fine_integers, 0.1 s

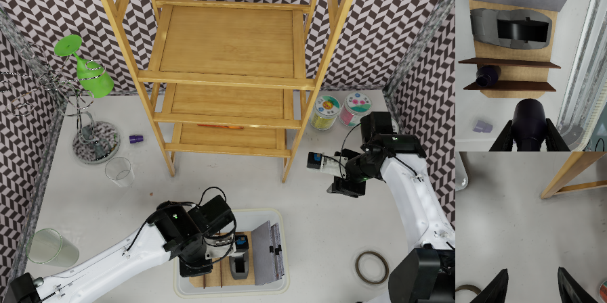R 341 -271 153, 15 29 -95, 97 -22 8, 55. L 154 61 139, -7 -11 -99, -99 -11 8, 33. Camera 15 -3 941, 47 0 -88, -2 -100 -1
34071,-27104,15302,-23088,-18709,-4554,5480,15395,6139,13920,22501,-20023,266,3345

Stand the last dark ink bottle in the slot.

34966,-29373,14026,-22655,-18450,-4128,5552,14311,4539,11385,21702,-20524,177,2970
